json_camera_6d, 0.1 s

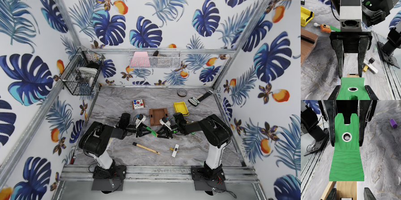R 60 244 888, -94 34 6, -8 -37 92, 35. L -9 210 864, 98 14 15, 9 37 -92, 30. Camera 907, 0 -63 -78
{"right": {"position": [0.060, 0.244, 0.888], "rotation": [-0.341, -0.861, -0.378, -0.076, -0.375, 0.924], "gripper": 0.035}, "left": {"position": [-0.009, 0.210, 0.864], "rotation": [0.187, -0.918, -0.350, 0.087, 0.371, -0.925], "gripper": 0.030}}

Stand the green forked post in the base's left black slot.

{"right": {"position": [0.089, 0.236, 0.884], "rotation": [-0.339, -0.865, -0.370, -0.080, -0.366, 0.927], "gripper": 0.036}, "left": {"position": [-0.009, 0.208, 0.864], "rotation": [0.189, -0.916, -0.355, 0.087, 0.375, -0.923], "gripper": 0.018}}
